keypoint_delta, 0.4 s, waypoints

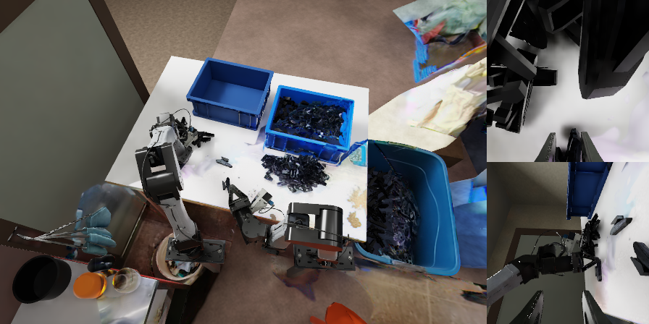R -44 826 324, -38 1 92, 2 100 -1, 38. L -256 939 510, 7 99 13, 87 0 -50, 25. Camera 959, -1 89 46, 100 1 0

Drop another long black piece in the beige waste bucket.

R500500500500496500500505500 L502508494488500502513501488
